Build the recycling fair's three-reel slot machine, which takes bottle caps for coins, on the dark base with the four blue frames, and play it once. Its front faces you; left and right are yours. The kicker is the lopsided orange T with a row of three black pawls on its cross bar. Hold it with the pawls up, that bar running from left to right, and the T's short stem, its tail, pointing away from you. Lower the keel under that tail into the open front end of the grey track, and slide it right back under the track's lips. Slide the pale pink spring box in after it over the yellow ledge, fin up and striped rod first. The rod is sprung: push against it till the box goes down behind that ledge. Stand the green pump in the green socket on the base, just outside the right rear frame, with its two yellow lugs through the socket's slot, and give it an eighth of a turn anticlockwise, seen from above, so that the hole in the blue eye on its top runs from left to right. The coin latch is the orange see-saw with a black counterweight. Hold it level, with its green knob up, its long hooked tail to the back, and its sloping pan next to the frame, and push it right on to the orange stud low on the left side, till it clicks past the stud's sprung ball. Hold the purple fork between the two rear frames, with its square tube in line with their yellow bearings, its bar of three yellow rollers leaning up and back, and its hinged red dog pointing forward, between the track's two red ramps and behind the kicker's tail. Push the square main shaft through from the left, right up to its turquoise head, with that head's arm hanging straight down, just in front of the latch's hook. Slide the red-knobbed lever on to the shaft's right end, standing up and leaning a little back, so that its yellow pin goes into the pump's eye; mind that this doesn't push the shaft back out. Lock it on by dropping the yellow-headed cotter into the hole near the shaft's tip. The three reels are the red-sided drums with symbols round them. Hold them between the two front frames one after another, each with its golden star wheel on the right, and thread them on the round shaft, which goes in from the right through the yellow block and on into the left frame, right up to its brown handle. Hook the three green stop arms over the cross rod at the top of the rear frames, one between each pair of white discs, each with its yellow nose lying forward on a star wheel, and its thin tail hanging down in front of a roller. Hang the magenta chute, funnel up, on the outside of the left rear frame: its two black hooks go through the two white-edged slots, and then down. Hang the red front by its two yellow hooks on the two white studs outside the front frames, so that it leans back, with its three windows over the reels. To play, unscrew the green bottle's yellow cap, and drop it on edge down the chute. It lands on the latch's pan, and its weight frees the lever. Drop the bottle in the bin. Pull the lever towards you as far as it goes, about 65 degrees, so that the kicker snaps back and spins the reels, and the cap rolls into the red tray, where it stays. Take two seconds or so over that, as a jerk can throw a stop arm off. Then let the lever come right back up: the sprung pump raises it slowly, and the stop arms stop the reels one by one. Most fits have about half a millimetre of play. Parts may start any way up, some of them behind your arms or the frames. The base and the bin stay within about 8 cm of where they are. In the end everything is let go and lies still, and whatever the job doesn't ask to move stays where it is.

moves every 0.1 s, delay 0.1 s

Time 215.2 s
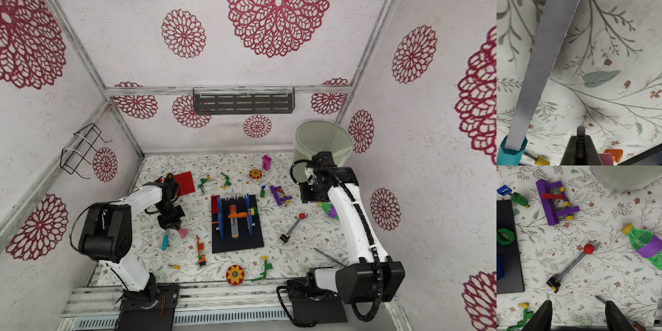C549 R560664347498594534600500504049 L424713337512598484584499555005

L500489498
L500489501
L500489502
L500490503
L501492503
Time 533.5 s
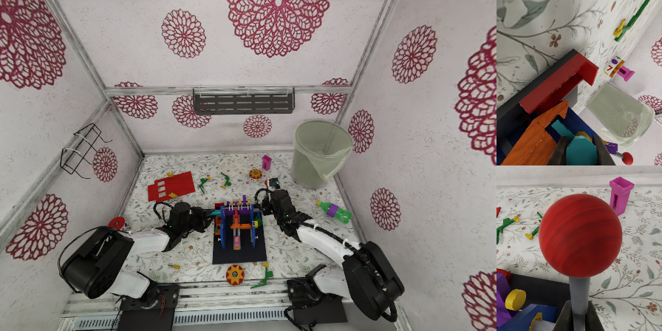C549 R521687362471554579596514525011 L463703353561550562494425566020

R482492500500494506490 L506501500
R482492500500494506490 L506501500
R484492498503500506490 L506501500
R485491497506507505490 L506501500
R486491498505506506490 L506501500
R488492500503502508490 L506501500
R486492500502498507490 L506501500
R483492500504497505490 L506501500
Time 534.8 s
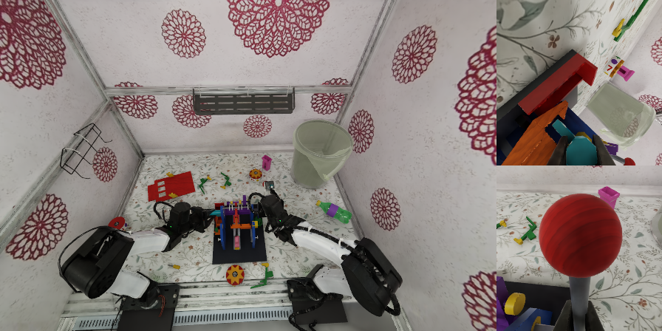C549 R520686360484550585599503516011 L463703353560550562495425565020

R488491498507500512490 L507501500
R490492500504500514490 L507501500
R492493501502501516490 L507501499
R490493502499500515490 L506501500
R489494504497499514490 L506501500
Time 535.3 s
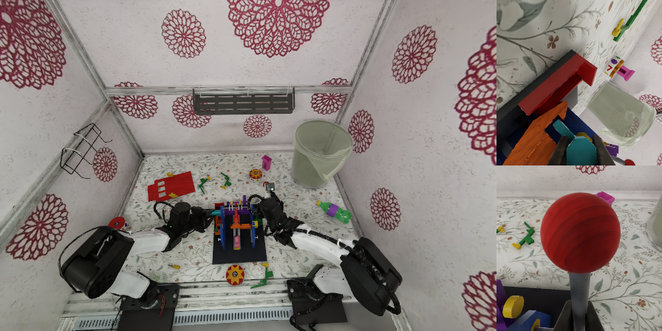C549 R520686360486546588599504513011 L463703353560550562495424565020

R486494504495498511490 L506500500
R483494504494496508490 L506500500
R482494504494495506490 L506501499
R481494504496494505490 L506500500
R482494503497495507490 L505500500
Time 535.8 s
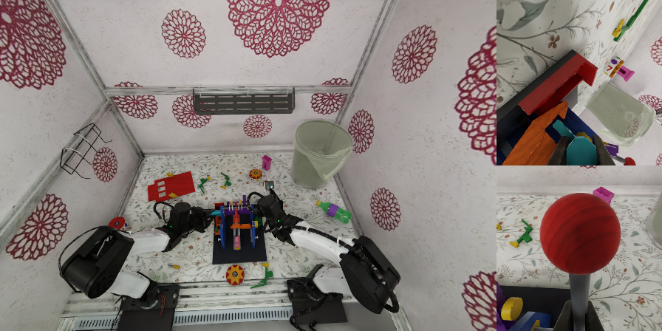C549 R520686361488550586599503512011 L463703353560550562495425566020

R482494502498495508490 L505500500
R482494502499495508490 L505500500
R482494502499495508490 L505500500
R483494502499495509490 L505500499
R483494502499495509490 L504500500
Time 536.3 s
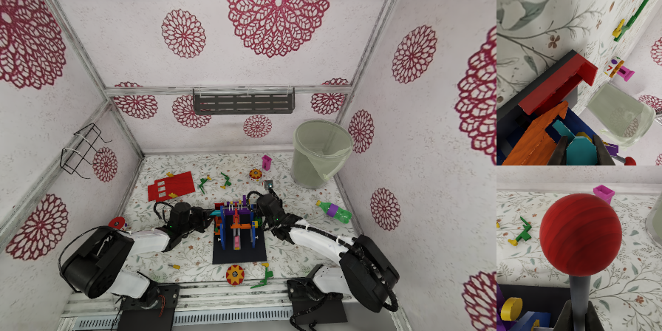C549 R520686361489552585599502512011 L463703353560550562495425566020

R482493502499495509490 L504500500
R482494502499495509490 L504500499
R486494502499494512490 L504500499
R488493502499494516490 L504500499
R489493502499494519490 L504500500
R490493501499493522490 L504500500
R492493500500494523490 L503500500
R493493500500495523490 L503500500
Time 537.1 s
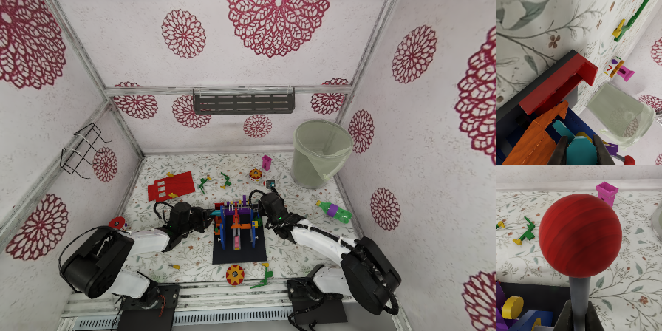C549 R520687361483553583599508515011 L463703353560550562495425566020

R491493500499497520490 L504500500
R489493501498499518490 L504500500
R487492500499500514490 L504501500
R485492499500500512490 L504501500
R485491498503500510490 L504500500
R484490498505500508490 L504500500
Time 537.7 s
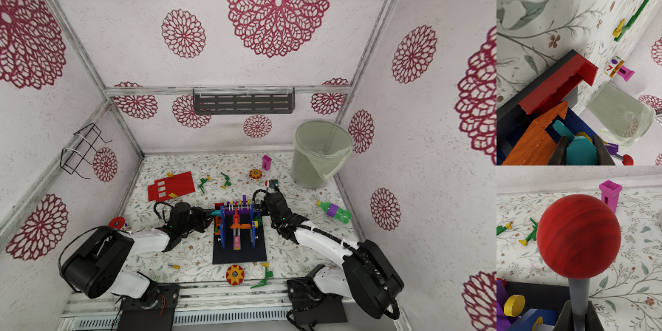C549 R521687361479552583598513516011 L463703353560550562495425566020

R485490497507498509490 L504501500
R485489496509496510490 L504501500
R486490496508493512490 L505500500
R488489497507492513490 L505501499
R488490498505490514490 L506501500
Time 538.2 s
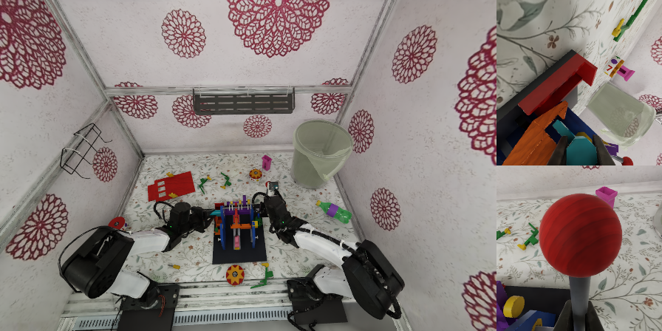C549 R521687361481547586598513515011 L463703353560550562495424565020

R488490499503489515490 L506501499
R486491500500490514490 L506500500
R485491500497490512490 L506500500
R482492501496492509490 L505500500
R480492502494492507490 L505501500
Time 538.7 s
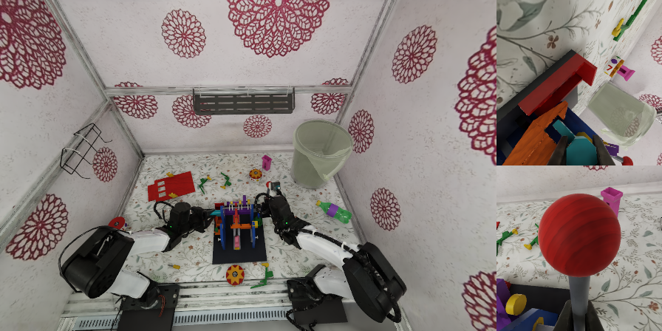C549 R521687361475546585597516519011 L463703353560550562496424565020

R479492502494495505490 L504500500
R480492502495496504490 L504500500
R481491501497497505490 L503501500
R481491501498496507490 L503500500
R482491501499496509490 L503500500
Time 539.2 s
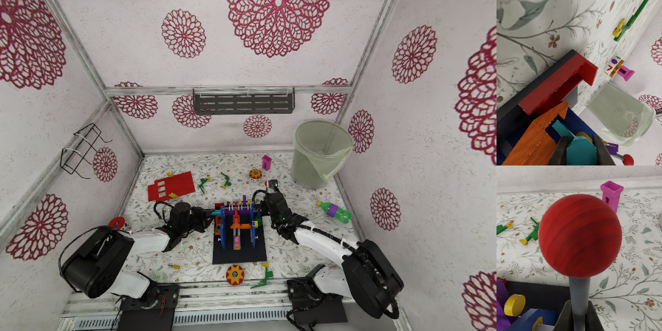C549 R521687361479552583598512518011 L463703353561550562495425566020

R482491501499495509490 L503500500
R482491501500495509490 L503500500
R482491501500495510490 L503500500
R482491501500495510490 L504500500
R482491501500495510490 L503501500
R485492501500495510490 L503500500
R488492501500494511490 L503500500
R488492501500494511490 L503501500
R486492501500493511490 L503500500
R485493501499492511490 L503500500
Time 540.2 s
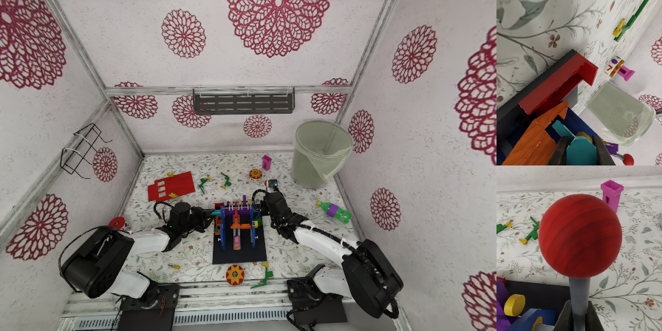C549 R521687362478553582598512518011 L463703353561550562495425566020

R482492499500492508490 L503501500
R480492498502492506490 L503501500
R479491497504494504490 L503500500
R480490497506495503490 L503500500
R481490496508497504490 L503500500
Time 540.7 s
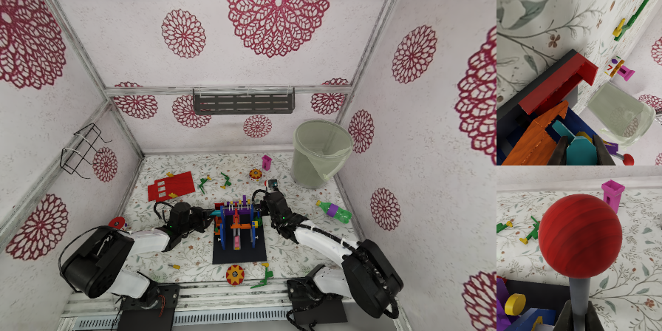C549 R521687361479552582598511518011 L463703353561550562495425566020

R482490496508498506490 L503501500
R486491496507499509490 L504500500
R489491497506500512490 L504500500
R491492499503500514490 L503501499
R493492501501500515490 L503501499
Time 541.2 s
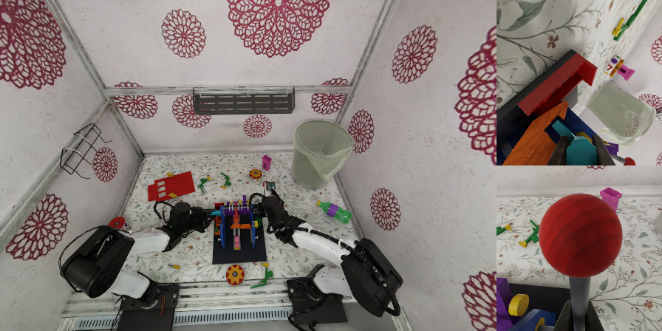C549 R519687361481548586598509516011 L463703353561550562496424565020

R492493502499499514490 L504500499
R491493503497499513490 L504500499
R486494503495497511490 L504500499
R484494503493496509490 L504501499
R482494503494495507490 L504500499
